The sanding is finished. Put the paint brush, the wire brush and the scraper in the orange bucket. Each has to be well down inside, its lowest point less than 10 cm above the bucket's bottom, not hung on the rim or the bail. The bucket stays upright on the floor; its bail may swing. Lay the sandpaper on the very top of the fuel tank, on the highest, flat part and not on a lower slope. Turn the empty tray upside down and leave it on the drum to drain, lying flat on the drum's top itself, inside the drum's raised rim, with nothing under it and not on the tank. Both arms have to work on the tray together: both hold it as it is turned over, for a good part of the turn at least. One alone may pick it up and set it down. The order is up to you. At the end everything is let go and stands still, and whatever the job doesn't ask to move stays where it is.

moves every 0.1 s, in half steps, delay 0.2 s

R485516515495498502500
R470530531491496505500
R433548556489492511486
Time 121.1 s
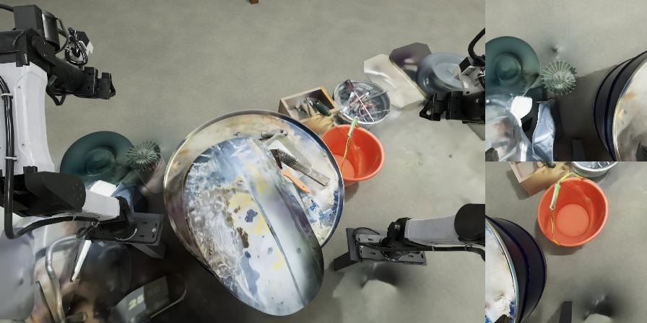C561 R628632361497588547600505497092 L409631374500588548600501497092

R402558572487490514486
R376566567487492516484
R365572558487496514490
R358576538486498513486
R357580524485500511490
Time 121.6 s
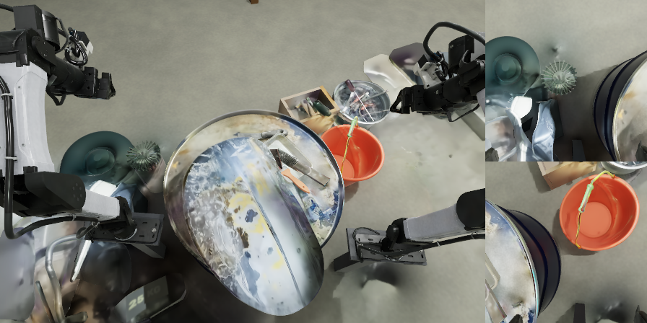C561 R611642374487591540599511508072 L409631374500588548600501497092

R358584507485500511486
R359586495485502509491
R362590477484502506488
R364592467485502505491
R372596453486502503487
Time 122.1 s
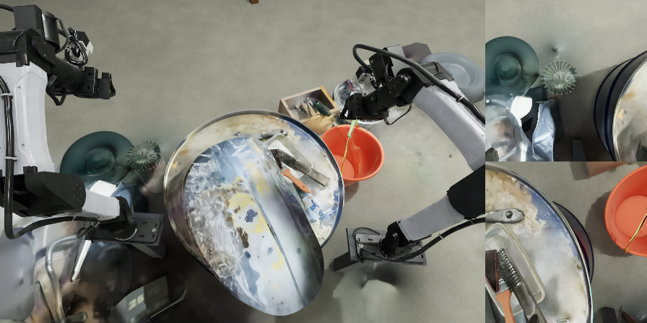C561 R582657378478592533597518515051 L409631374500588548600501497092

R378598444486502503491
R389596434487502501489
R397594426487502501493
R425562442493504501494
R448532463497506503500
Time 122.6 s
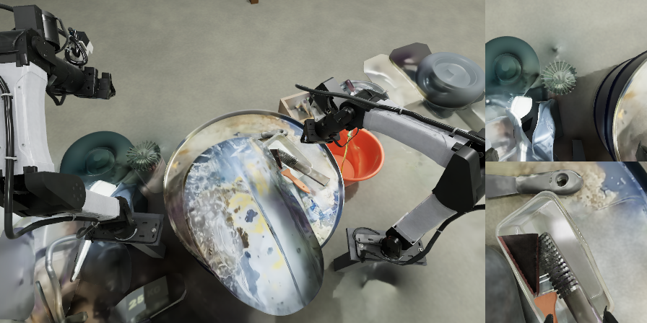C561 R551678367473593523595523520030 L409631374500588548600501497092

R476510485501508503500
R489506495502508501500
R497506497
R497506497
R497504497
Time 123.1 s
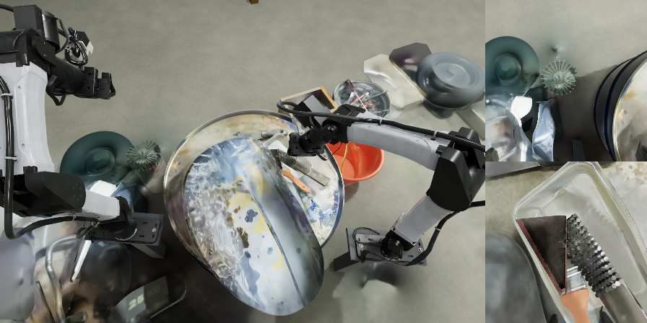C561 R543683362471593522595525519026 L409631374500588548600501497092

R497506497
R497504497
R498504499
hold
hold
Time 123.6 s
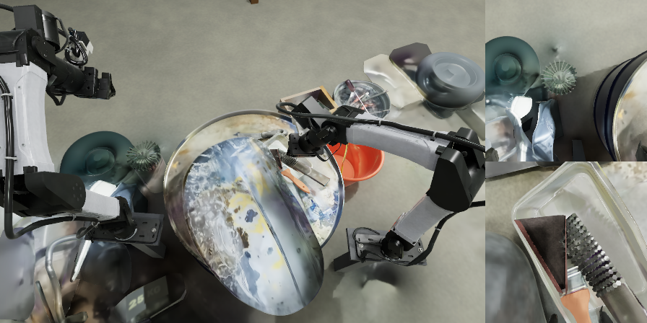C561 R543683361472593522595525518026 L409631374500588548600501497092

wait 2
R492504510
R484504522501498503500
R473522543500498500500
R464530561501498498500
R459538567501496498500
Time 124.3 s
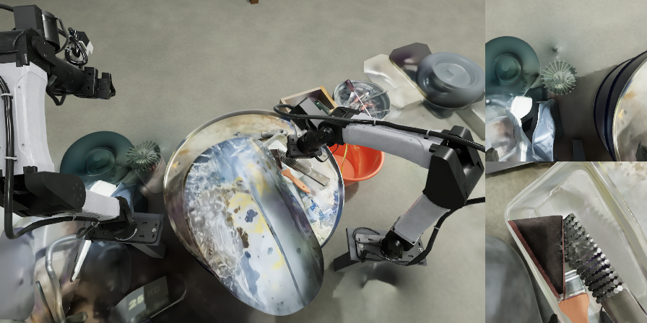C561 R542687362474594521596523517026 L409631374500588548600501497092

R460538564501494498500
R472532545
R484528528504496502500
R493512517
R498508510
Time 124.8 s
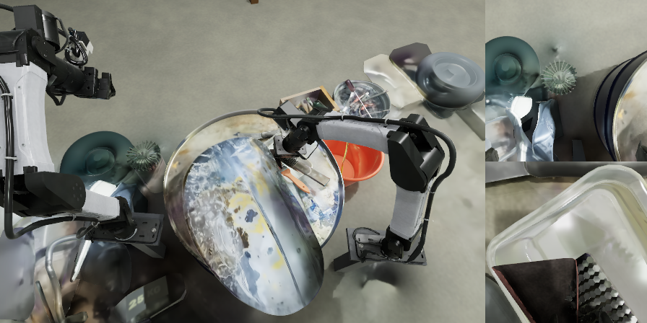C561 R535700369477596518596520518026 L409631374500588548600501497092

R502504510
R505504509
R504504506
R503502503499496497500
R503504503499496497495
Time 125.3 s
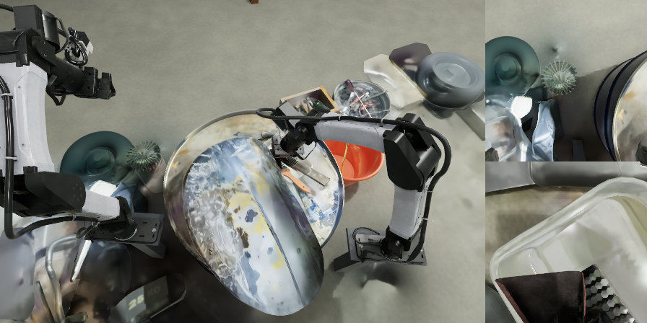C561 R534701370476595519596521518026 L409631374500588548600501497092

R502502505501496498495
R503502503501496498492
R503500503501496498492
R503500503501496498492
R501500503500498500494
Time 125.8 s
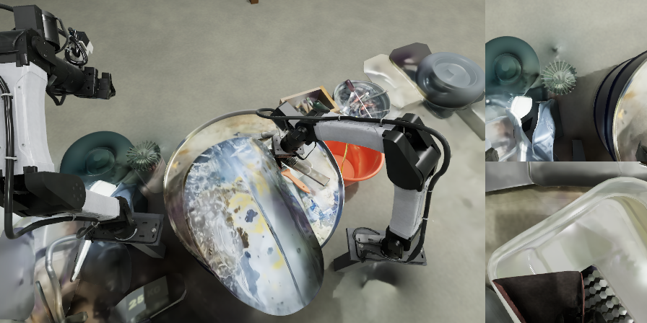C561 R534701370476595519596520519016 L409631374500588548600501497092

R500498504500500500495
R501498503500500500495
R500498504500500500495
R500496504500500500495
R498496504500500500495
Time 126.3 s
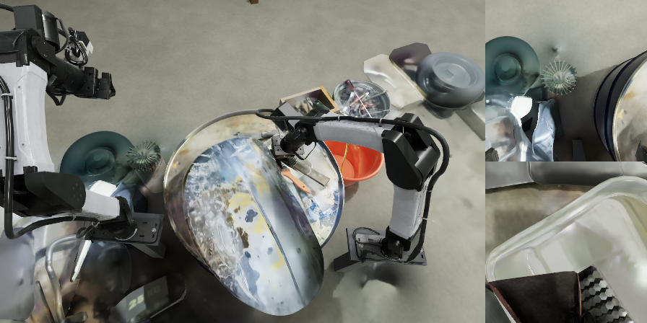C561 R534701370477595518596520520006 L409631374500588548600501497092

R499496502500500500495
R493464512506500507506
R488432519511502511500
R491400520511502511500
R495370522510502513500
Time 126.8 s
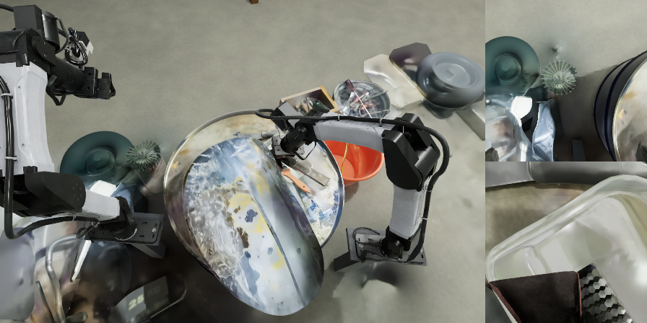C561 R534701370477596518596519520005 L409631374500588548600501497092

R497392518507502509500
R495428511504500506500
R497462503
R496474500
R492476503504500506500
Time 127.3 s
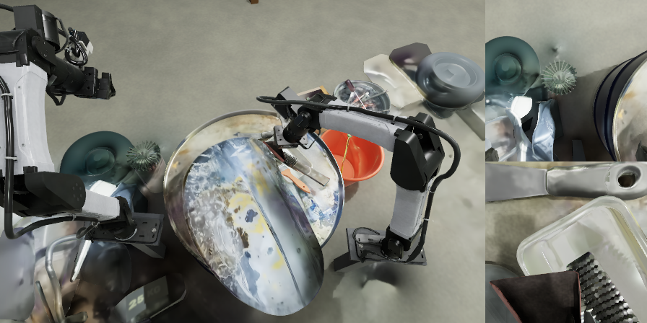C561 R535689371479596517596518520005 L409631374500588548600501497092

R492476503504500506500
R494476504504500506500
R493476506504500506500
R494478504504500506500
R495480502502500505500
R497484501
R497484501
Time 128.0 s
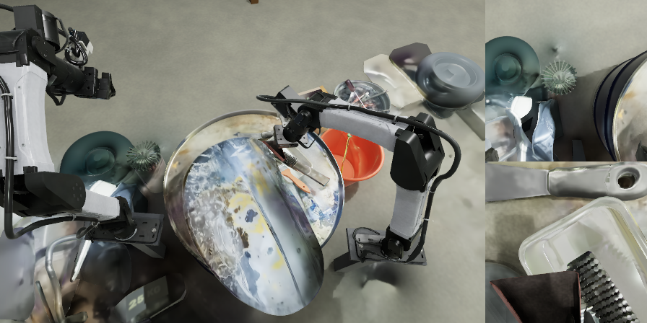C561 R535688371478596517596518520005 L409631374500588548600501497092

R498486499
R500490500
hold
hold
hold
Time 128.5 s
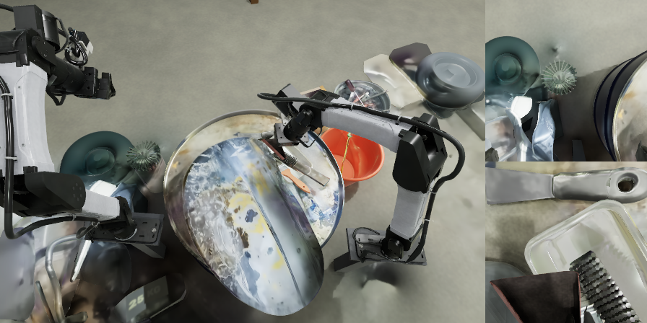C561 R534686372477596518596519521005 L409631374500588548600501497092

hold
R488486493504492500500
R478472484509484499500
R461430475519466501500
R445396466527452503500
R426374458538438503500
R421372456543434501500
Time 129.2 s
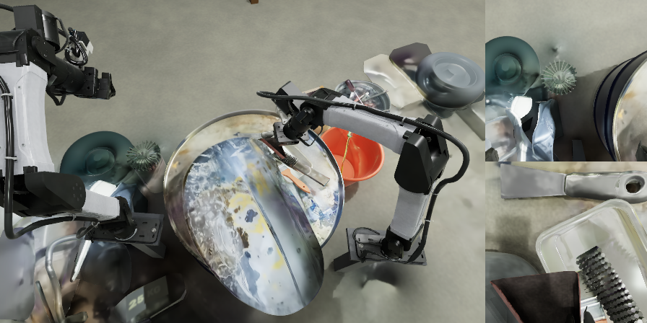C561 R532680369475595519594519529005 L409631374500588548600501497092

R397422439536432496500
R384474436531436487500
R376512428529444484500
R371542426527450483500
R382562429524460484500
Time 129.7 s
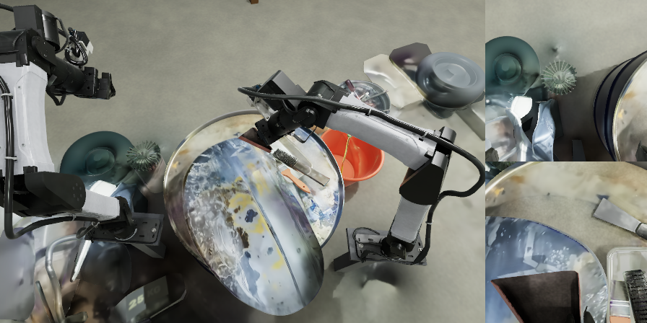C561 R512656358459587528572512568005 L409631374500588548600501497092

R387560437524464489500
R430556460519478491500
R466552477514488493500
R492546494509496493500
R507550494505498489500
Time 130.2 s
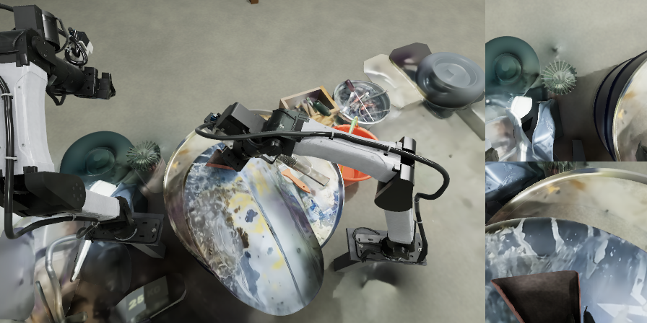C561 R490660344453584529552500585005 L409631374500588548600501497092

R506536492503498493500
R503528493503500493500
R504516500504502495500
R503506508503502497500
R504506506503502499523
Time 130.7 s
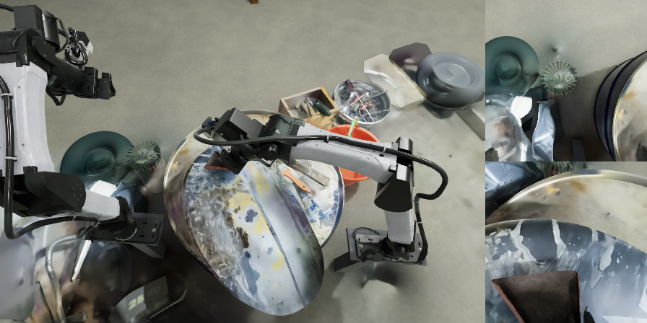C561 R490663345454583530552498586005 L409631374500588548600501497092

R502506505503502499523
R503506503503502499513
R503506503
R503506503
R503506503
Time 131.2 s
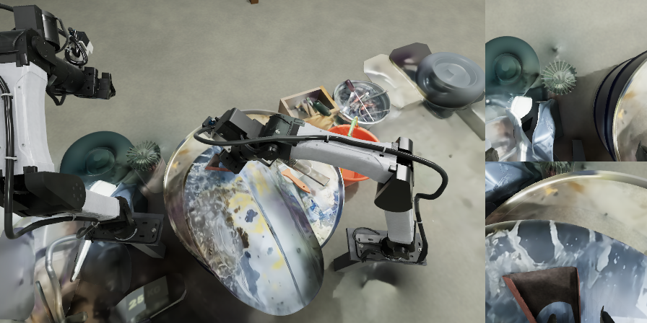C561 R490663345454583531552497585027 L409631374500588548600501497092

R504508502
R504508502
R502504501
hold
hold
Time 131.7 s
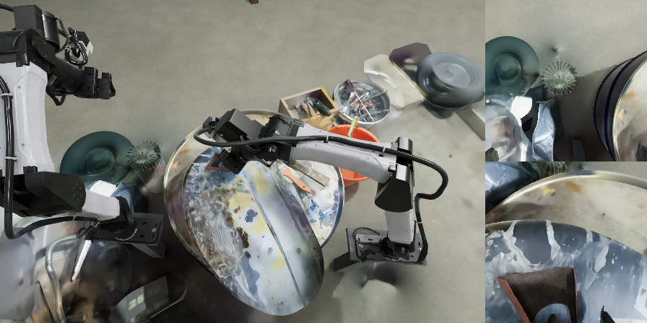C561 R490664345455583532553496585027 L409631374500588548600501497092

hold
R501482498
R502466496500500504500
R516436503
R529406508503502508500
R572404526501506509506
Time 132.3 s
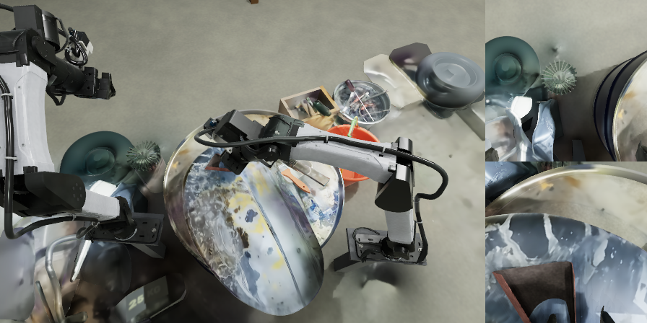C561 R491664345457584532553495585027 L409631374500588548600501497092

R610416544499508508506
R645450548497510503508
R654482537494506500505
R649518513492502499508
R643534502493500501506
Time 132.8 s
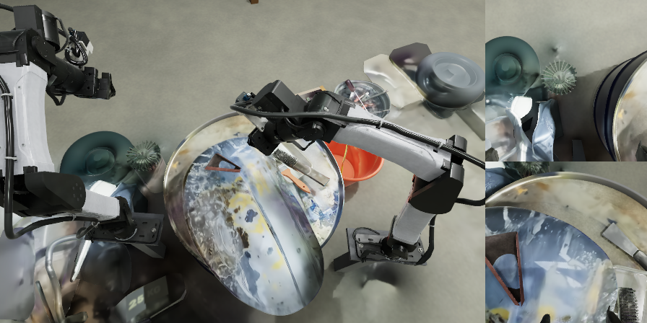C561 R513647352456582537559496580036 L409631374500588548600501497092

R638556487493500501508
R630570479493500501505
R620590468493498501507
R611604464493498501505
R596614458493498501506
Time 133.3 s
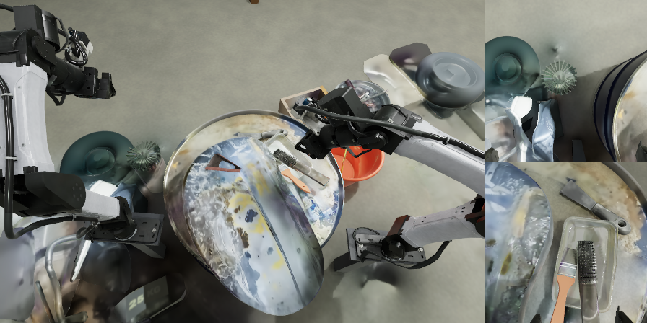C561 R546655352457581540565497576049 L409631374500588548600501497092

R586616456491498501500
R558594461491494501500
R534570466491492501500
R507538479493490501500
R499522487493492501500
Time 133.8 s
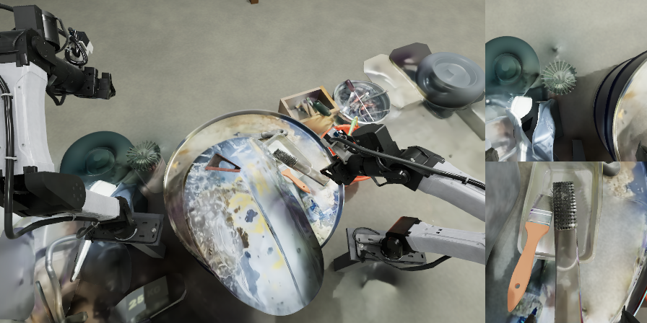C561 R566675345458581541568499573055 L409631374500588548600501497092

R493512495495494502500
R493510495493496501500
R493510495494496500500
R495510496494496500500
R495510496494496500500
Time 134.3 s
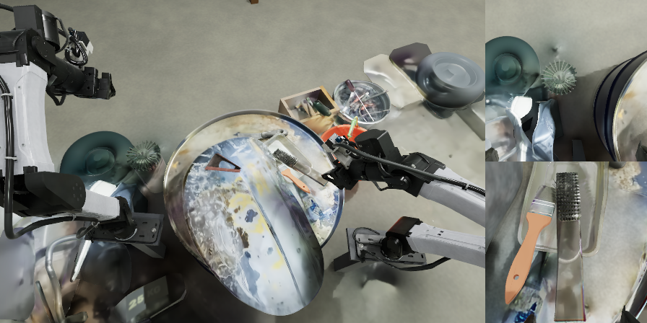C561 R567677343456581540566499575055 L409631374500588548600501497092

R497508497
R498506499
hold
hold
hold
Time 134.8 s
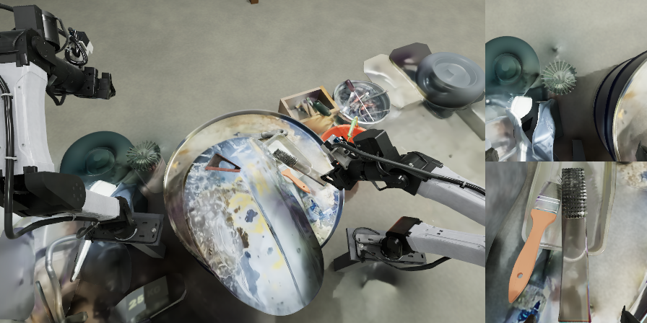C561 R567679343455582537565501576055 L409631374500588548600501497092

hold
R495518502
R488536502498500499500
R482562506500504500500
R479578509503506503500
R482576506502506505500
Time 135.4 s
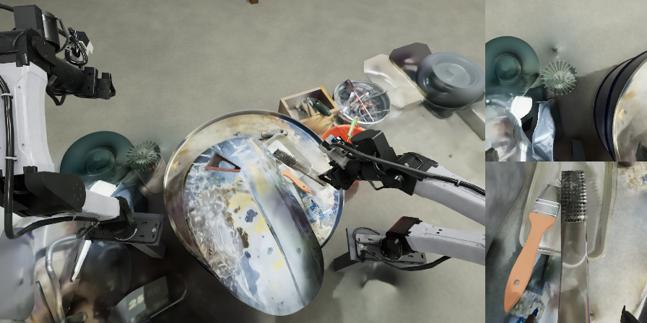C561 R565681345454581538565501576055 L409631374500588548600501497092

R491574501501508503500
R496560498500508500500
R499552497497506497500
R502538496497506497500
R502528496
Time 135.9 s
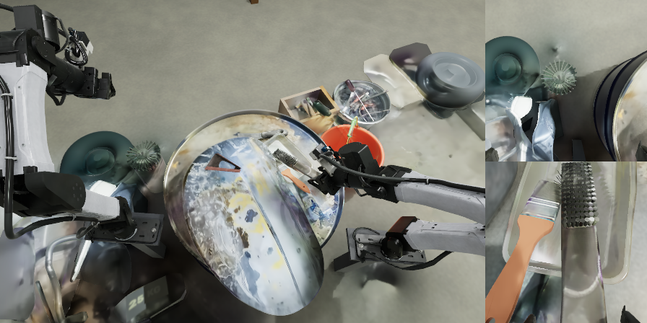C561 R561694347451577541565502576055 L409631374500588548600501497092

R502516496
R502510496
R501494503504504502500
R501480507508506506500
R501480507507506505492
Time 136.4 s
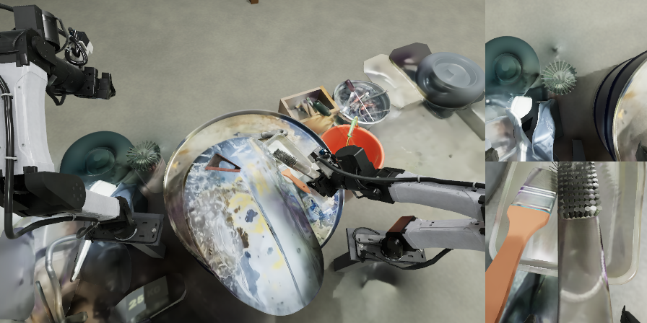C561 R561698347452578540566502575055 L409631374500588548600501497092

R502484505505506504492
R503492503504506502484
R503494503504506502484
R503494503504506502484
R503494503504506502484
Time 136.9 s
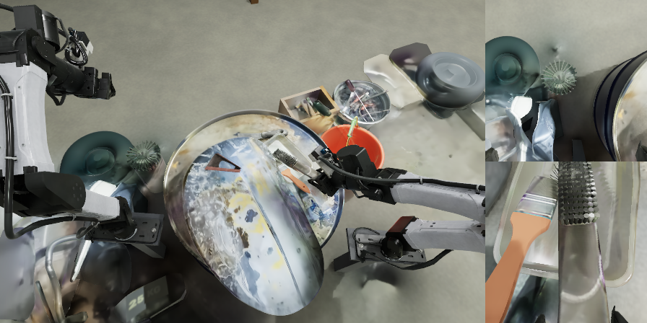C561 R561697347451576542566502575038 L409631374500588548600501497092

R501494503501504503484
R499494502501502503492
R497496501502500501492
R495464507507500505492
R491434511511500509490
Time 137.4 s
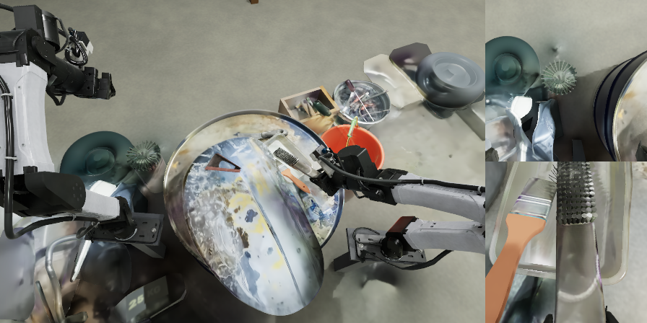C561 R562696348452576544568501573032 L409631374500588548600501497092

R496394505511500511490
R498364506510500508490
R495384507506500507490
R493422506502498501490
R494464504
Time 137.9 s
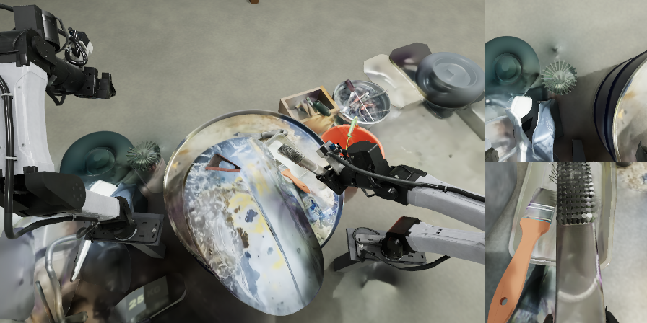C561 R564684346451575545568501573032 L409631374500588548600501497092

R493478506
R489476511
R489476511
R489478511
R489476511
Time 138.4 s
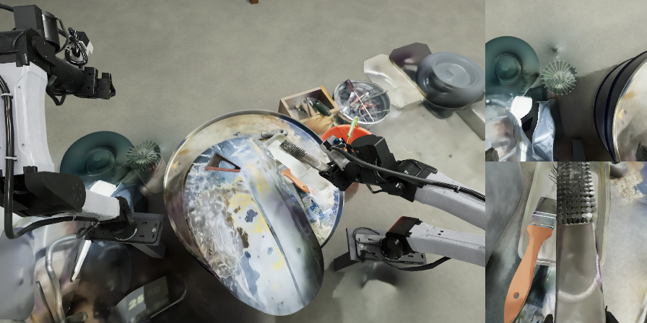C561 R565680345452576544569501573032 L409631374500588548600501497092

R491482507
R495490502
R497498501
hold
hold
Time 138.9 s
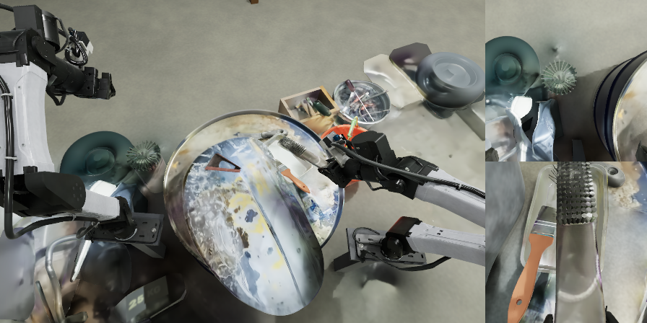C561 R563677346451575545569501573032 L409631374500588548600501497092

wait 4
R516504513496508500490
R531508528493518501490
R568514561487538505490
R592516585481554509490
R610514600479566515490
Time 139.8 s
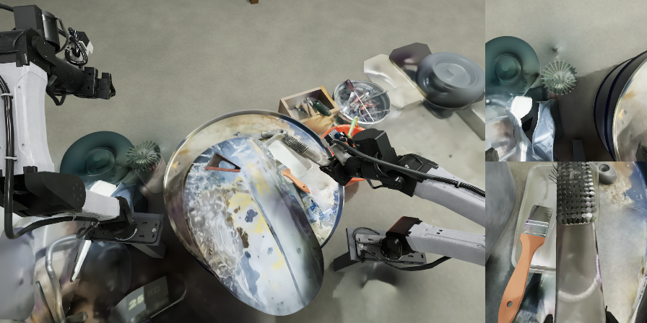C561 R567678350455576546573502569032 L409631374500588548600501497092

R613508604478570521490
R611510603479574524490
R607510602480576526490
R602518597480578526490
R603522595478580526490
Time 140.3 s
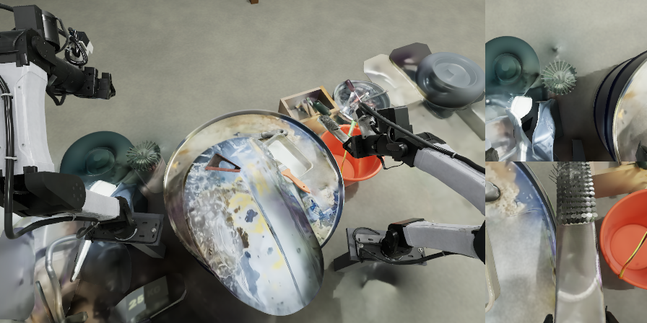C561 R589681369472581552594512532032 L409631374500588548600501497092

R604524594478582526490
R608526593477584523490
R611532588475586522490
R614536589476588520490
R603570574471578522490
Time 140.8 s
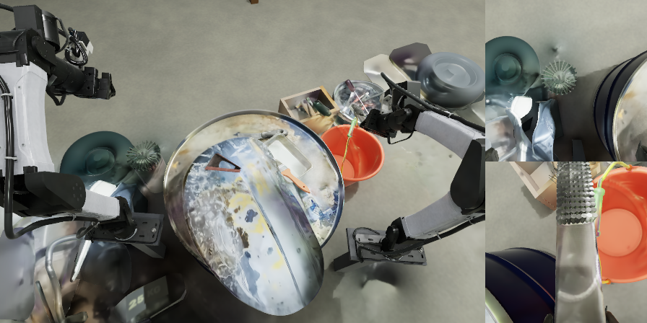C561 R612686393488586549593527476032 L409631374500588548600501497092

R592604560467568527490
R558644527462542529490
R528666501462520534490
R503670484468506534490
R493668482475498533490
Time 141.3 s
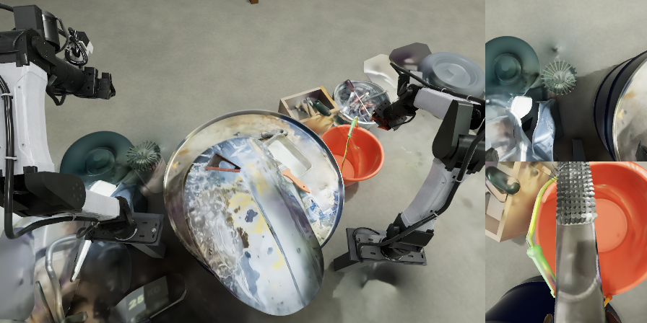C561 R630705407493594533572528436032 L409631374500588548600501497092

R493664486482496527490
R495664487485494524490
R495664485488496519490
R497666481489496515490
R498656480493498512490
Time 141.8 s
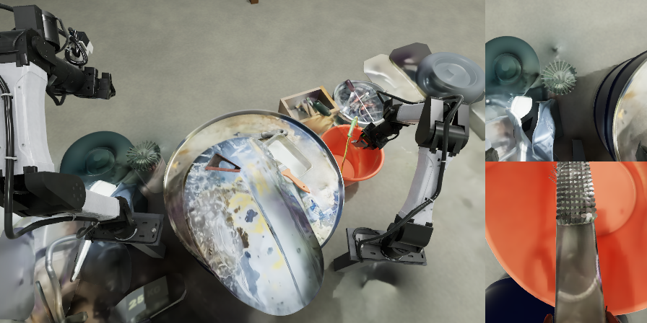C561 R629740406477596517568528432032 L409631374500588548600501497092

R499644478493498510490
R500614480494500508490
R501590483497500507490
R502560486500502506490
R503540488
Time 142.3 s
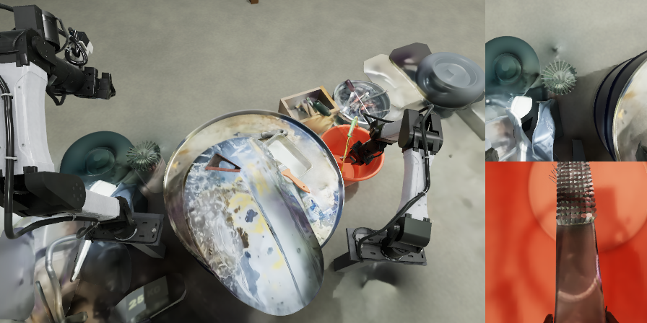C561 R628770404472595512568528432032 L409631374500588548600501497092

R504524486
R504518486
R504496502501502503490
R504478517506500502490
R503480512506500502521
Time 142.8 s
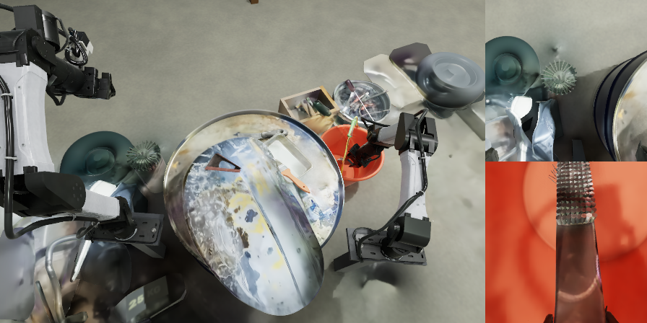C561 R628775404472595513568530433032 L409631374500588548600501497092

R504482506504500502521
R503484503503502503514
R506484502
R506484502
R505484504
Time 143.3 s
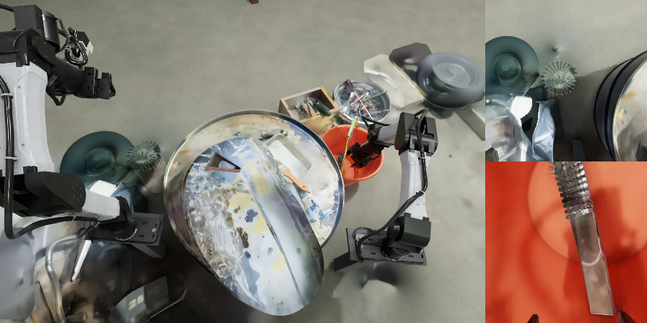C561 R629774406472595514568530433051 L409631374500588548600501497092

R503486503
R504488502
R503492497
R502500490
R498506488
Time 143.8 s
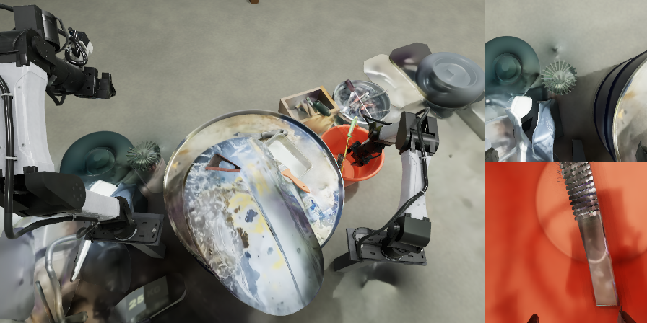C561 R629772407471594516568532434051 L409631374500588548600501497092

R498506490
R499504497
R499502497
hold
R500468504503500499500
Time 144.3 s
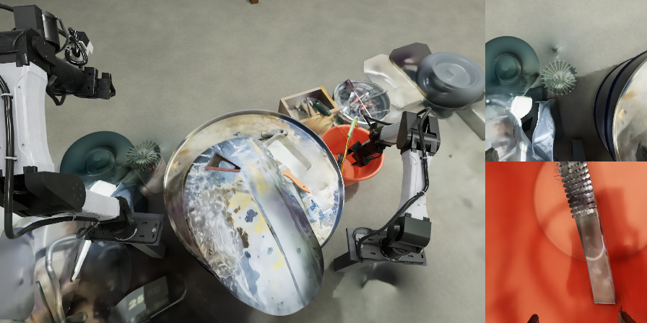C561 R629772406471594516567532433051 L409631374500588548600501497092

R502432512505500498500
R502384516506500496500
R501350518509500495500
R497334512509500495500
R495336502508500492500
R493342495507504490500
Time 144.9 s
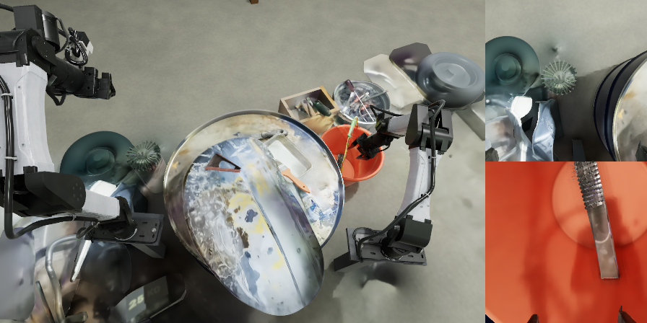C561 R629753408471594519567534434051 L409631374500588547600501497092

R492346492508504486500
R490346493512508481500
R492346494516510477500
R485350483521510470500
R481356473527508466500
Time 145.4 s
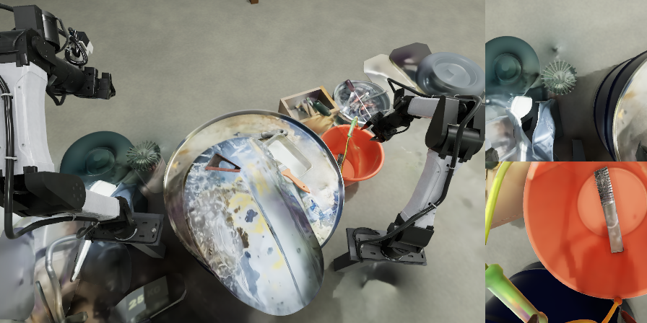C561 R629717408477593529568537437051 L409631374500588547600501497092

R447402436525488467500
R418444411521468470500
R396480387512452472500
R391494382511442474500
R392490385513440473500
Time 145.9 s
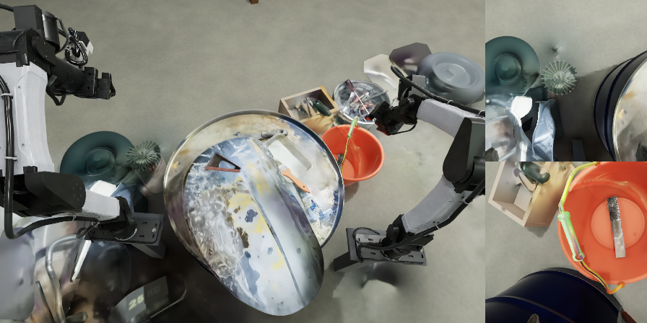C561 R618690397489587547579537450051 L409631374500588547600501497092

R393484388515438474500
R392484391517438475500
R394486392517438475500
R395488388515440474500
R400488388516442472500
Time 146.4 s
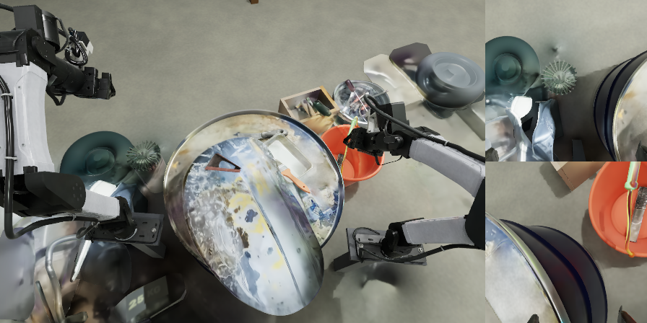C561 R592685372478583551595530493051 L409631374500588547600501497092

R401486391516444472500
R404482394518448473500
R405492401516450472500
R406496408517454470500
R432494441515472476500
